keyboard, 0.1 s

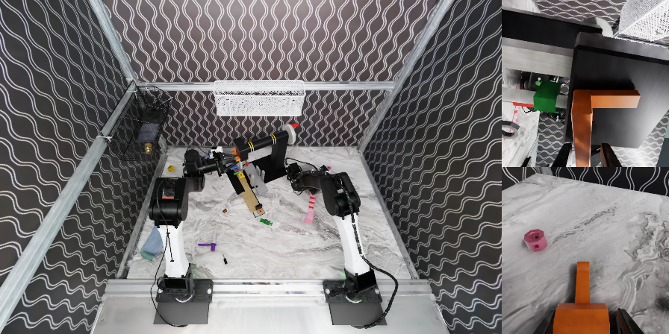R 363 888 615, 83 42 37, 41 0 -91, 47. L -72 693 603, 95 -2 30, -8 -98 16, 24. Camera 900, 0 78 63, 100 0 0

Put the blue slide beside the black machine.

R> x1 L> a10 f4 w8 i3 q3 j1 z11
